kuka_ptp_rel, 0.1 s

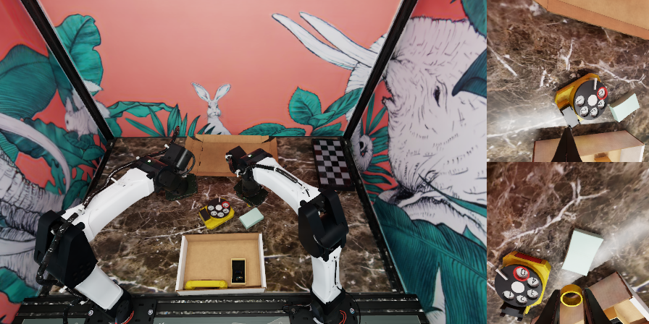R joints 36 111 96 -71 4 76, 319 -90 112, 9 -1 -100, -64 -77 -5, 21. L joints -29 94 80 -53 2 -38, 334 112 149, 32 -22 -92, 10 -96 26, 0. Camera -126 -58 870, 64 -1 -77, -1 -100 0

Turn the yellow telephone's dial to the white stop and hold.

R: PTP_REL {A1 -1.42, A2 2.67, A3 3.96, A4 -1.29, A5 -0.06, A6 1.15}
R: GRIP(14.8)
L: PTP_REL {A1 -1.77, A2 2.59, A3 2.28, A4 -0.34, A5 -0.30, A6 -4.08}
